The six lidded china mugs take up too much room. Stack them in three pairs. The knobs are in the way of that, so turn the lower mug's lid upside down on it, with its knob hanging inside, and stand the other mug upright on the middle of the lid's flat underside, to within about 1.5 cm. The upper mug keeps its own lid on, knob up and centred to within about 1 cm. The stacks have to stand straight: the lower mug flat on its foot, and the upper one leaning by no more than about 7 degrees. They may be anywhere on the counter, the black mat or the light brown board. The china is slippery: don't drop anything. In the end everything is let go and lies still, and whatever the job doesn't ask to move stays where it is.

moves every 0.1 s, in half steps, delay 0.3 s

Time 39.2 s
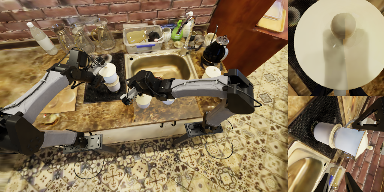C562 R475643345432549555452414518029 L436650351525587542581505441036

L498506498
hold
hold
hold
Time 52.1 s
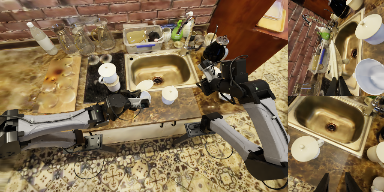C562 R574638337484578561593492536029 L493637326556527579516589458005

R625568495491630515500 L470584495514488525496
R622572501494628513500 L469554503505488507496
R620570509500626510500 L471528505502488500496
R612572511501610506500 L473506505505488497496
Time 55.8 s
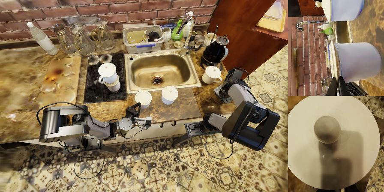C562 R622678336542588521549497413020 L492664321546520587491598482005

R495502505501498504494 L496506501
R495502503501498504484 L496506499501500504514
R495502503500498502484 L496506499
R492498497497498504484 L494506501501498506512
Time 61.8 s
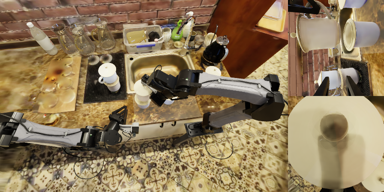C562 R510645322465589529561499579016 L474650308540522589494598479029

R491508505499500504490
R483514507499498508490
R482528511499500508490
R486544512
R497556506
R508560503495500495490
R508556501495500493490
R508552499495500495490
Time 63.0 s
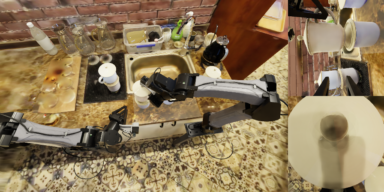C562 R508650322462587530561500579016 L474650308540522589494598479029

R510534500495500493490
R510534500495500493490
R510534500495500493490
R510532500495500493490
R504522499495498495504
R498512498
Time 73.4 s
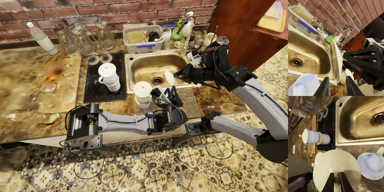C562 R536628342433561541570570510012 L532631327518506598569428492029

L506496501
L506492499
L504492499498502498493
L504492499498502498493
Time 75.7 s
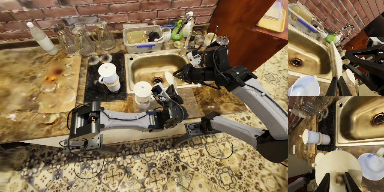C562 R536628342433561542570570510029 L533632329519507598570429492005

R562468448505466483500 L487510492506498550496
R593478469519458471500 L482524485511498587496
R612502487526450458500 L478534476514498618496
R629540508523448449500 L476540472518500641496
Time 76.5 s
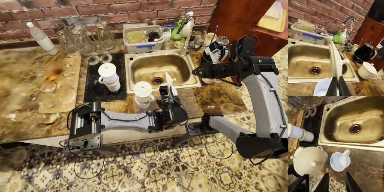C562 R567630347448574542586544528029 L530636327516510598597479486005

R637562528516440456500 L511546473525522661496
R639568528513440458505 L519544485527532661496
R643568531513440460505 L532540493525540659496
R642572535515442460500 L536530504527546649496
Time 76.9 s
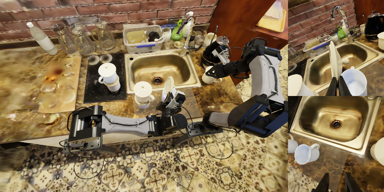C562 R591641355458583538585521548029 L530639323518511598585548479005

R642574539515444462500 L540518515529550637496
R619578537511454469500 L517526529526544608496
R601580536506462477500 L497530542523536581496
R555568520499476492500 L484542532512520547496
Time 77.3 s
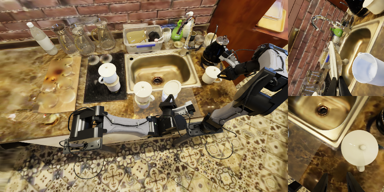C562 R615654361466588534574502567033 L534642322529517594527593475005

R521554508493488503500 L487534518505506517496
R501530496493494507500 L500506502
R493516491492496509500 L506498499501500492496
R490514488490498510500 L506498499501500494496
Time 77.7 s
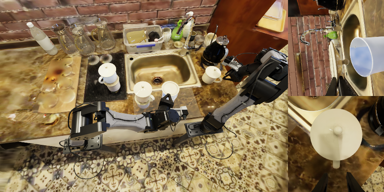C562 R627666366471590533565493576033 L531652329533523592489597480005

R488514486490498512500 L506498499
R488514486490498512500 L506500499
R487514483490498512500 L506500499
R488510486490498510500 L504500499
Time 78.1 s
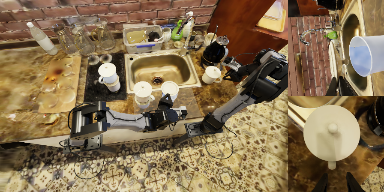C562 R628666367471590534564492576033 L531652329533522592491598480005

R488500486492500509500 L504502499
R490496488495500507500
R492496490497500506500
R495496495
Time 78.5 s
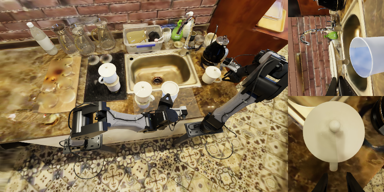C562 R627668366469590531563496577033 L532652329534521592492598480005

R496498499 L500496500
L500496500
L500496500
hold
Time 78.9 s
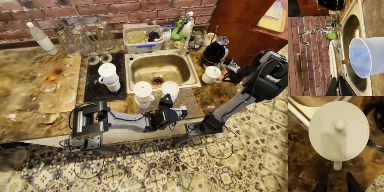C562 R627668365467590529563498577033 L532652329533521592492598480005

hold
R503506509502504498500 L504506499503498496496
R507514515505508497500 L509518497503498494496
R505528519505510497500 L511538496505498497496
R501540520507510497500 L509550493504498501496
R489552518502508498500 L505542493
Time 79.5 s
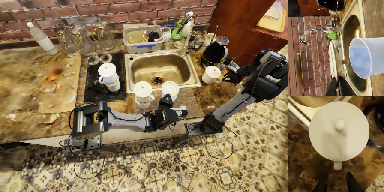C562 R627668365467590529564498577033 L532653329534521592493598480005

R485554518 L501528492504498503496
R483546517502502500500 L499516492
R479540515500500502500 L497514493
R482528509 L495520495
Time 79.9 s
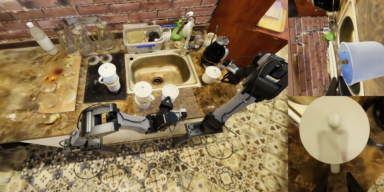C562 R627673366469590531567497574033 L534661329534521592493598480005

R483520505 L493524495503498505496
R485514504500500500491 L493520495503498507496
R487512506500500500491 L491516494503498507496
R487510506502500500489 L491512494503498509496
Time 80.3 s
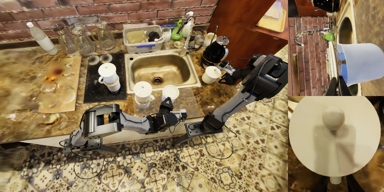C562 R626676367468590530566498575033 L534663329534520592494598481005

R487510506500500500494 L491510494503498507496
R489510506502500500493 L491512494503498509496
R491508507 L491510494503498509496
R495506503502502500492 L491510494501498506496
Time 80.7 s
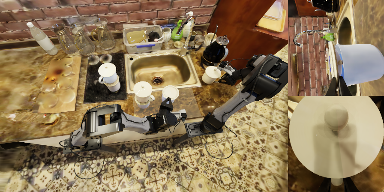C562 R625677367468590530566499575020 L534664329534520592494598481005

R498502502500502500494 L492508497
R498500502500500500484 L494506499501498504514
R498500500500500500484 L496504499
R494494497498500502484 L496504501499498504511
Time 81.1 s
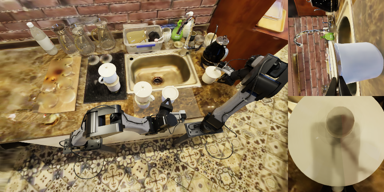C562 R624678367468590530567499574016 L534665328533520592493598482005

R491488492 L494512499497500508500
R493476493 L486510485497498508500
R493464493 L480510472497498506500
R493458495 L474506451492500499500
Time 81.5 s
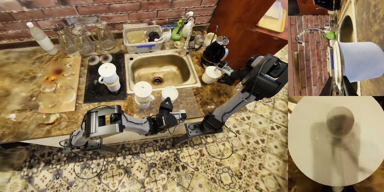C562 R624678367468590530567499574016 L533663328532518593495598483017

R494452497 L472496436488502490500
R489448494500496500490 L470452428481508466511
R485444491 L468412424477510445512
R472434487502492498490 L470404438481510448508
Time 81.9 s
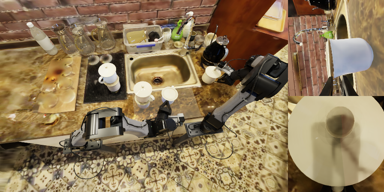C562 R623678367467590529567500574016 L530669321532522592489597481017

R459426481502490498490 L481416454485510459500
R436416469502486500490 L492448476488506474500
R420414458499484504490 L498470489491504484500
R400410444497482506490 L503476494492504486500
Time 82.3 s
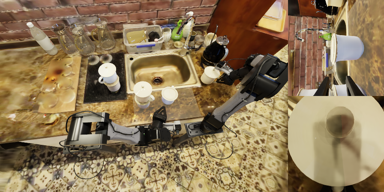C562 R620675366466590527565502576016 L524660311540522589505597474030

R387406436495480507490 L505476495494504489500
R374400428495478507490 L505474495494504489500
R369398423493478507490 L505474495494504489500
R366400420493478505490 L505476495495504491500
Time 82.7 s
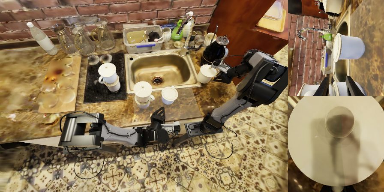C562 R607665361464590523557502582016 L524659310541522589508596473030

R368404418493478505490 L505482495497504493500
R372410421495478503490 L503494496
R379414426500476502490
R387424438504476501490
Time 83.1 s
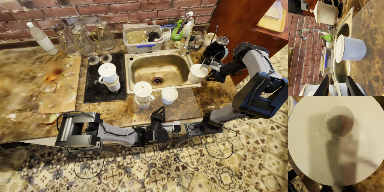C562 R585652353460590517542502591016 L524656310543521588512595471030

R399428450510476502490
R412440467516478503490
R423452477520478503490
R447476491520484503490
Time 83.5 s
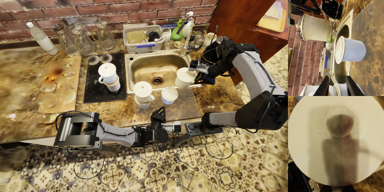C562 R564645342458590506523504597016 L524656309544522587512595470030

R467498502521490506490
R489510506515498505490
R500512502512498502490
R499492508514498502490
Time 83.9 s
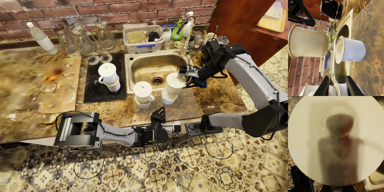C562 R554645336457590501511504599016 L524656309544522587511595470030

R498482514517500505490
R495474515517500505490
R495474515517500505490
R496472513517500505490
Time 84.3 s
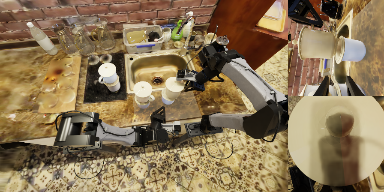C562 R554649334458591499511506599016 L524656309544522587511595470030

R498472514517498505490
R498476512515500505490
R498482512510498504490
R498486512508498503490
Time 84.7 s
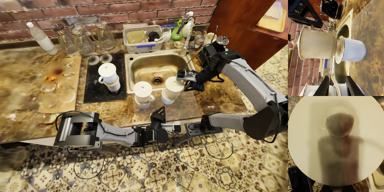C562 R554649335457590502511503599016 L524656309544522587511595470030

R498488512
R496488510
R497490508
R497494504
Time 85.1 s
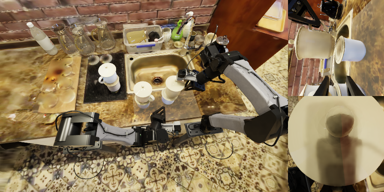C562 R554647335457590504510501599016 L524656309544522587511595470030

hold
hold
hold
R493506507501502504490
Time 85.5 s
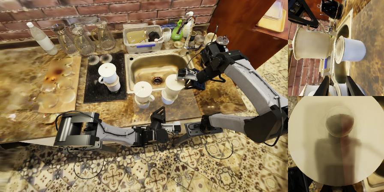C562 R554646336456590506510498600016 L524656309544522587511595470030

R490514512503502507490
R488526512501502506490
R489538504497500506490
R493548493493500505490
R496550487489500502490
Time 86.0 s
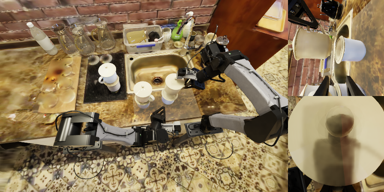C562 R553646339455589509509495599016 L524656309544522587511595470030

R498544487489500502490
R498540487491502503490
R498534486491502503490
R499530484490502500490
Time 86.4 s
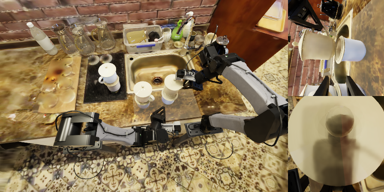C562 R553650339455589508509496599016 L524656309544522587511595470030

R500522486492502501490
R500520488492500501490
R500520486492502501490
R498520486492502501490
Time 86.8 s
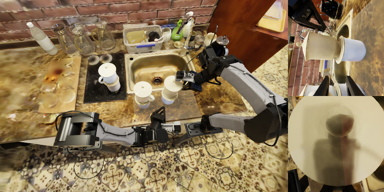C562 R553652338455589508509496599016 L524656309544522587511595470030

R500516486492502501490
R499510492494502501490
R501508492494502499504
R501506492
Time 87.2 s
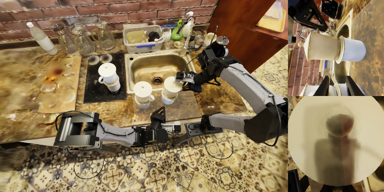C562 R552654338454589506509498600016 L524656309544522587511595470030

R503506494496500497514
R505506495
R507506495496500497516
R507508495497500495507
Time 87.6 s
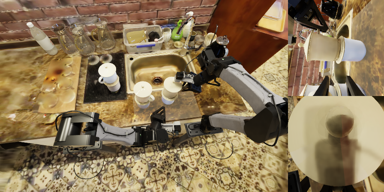C562 R552654337453588506510499600019 L524656309544522587511595470030

R507508495
R507508495
R507506497
R506504499
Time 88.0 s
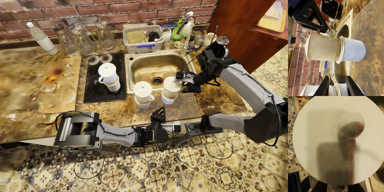C562 R551654337452588505510499600035 L524656309544522587511595470030

R506504499
R506504499
R506504499
R506504499
R504504499
R504502499
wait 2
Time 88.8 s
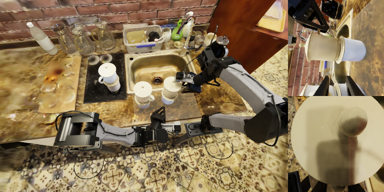C562 R552654337453588506510499600035 L524656309544522587511595470030

hold
hold
hold
R508488487496496499500
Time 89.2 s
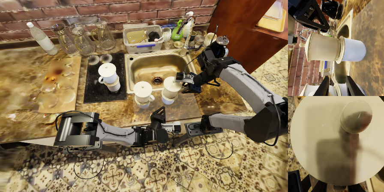C562 R552655337454589505510500600035 L524656309544522587511595470030

R519476473492494499500
R527452470492494499500
R530426477494494501500
R527410486500496502532
R522408490499496504532
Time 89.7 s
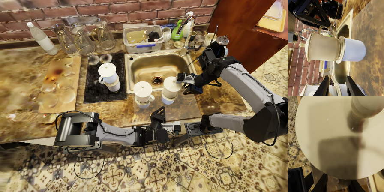C562 R555654334456590501509504600035 L524656309544522587511595471030

R512422500503498505540
R506432511507500505525
R499456506505500505514
R496472501503500505500
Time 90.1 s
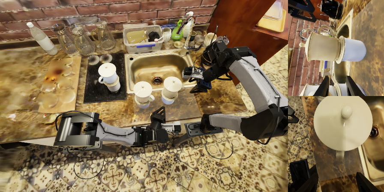C562 R560640336456590503510501600077 L524656309544522587511595471030

R494484497
R494486499
R494484501
R493484503503500507500
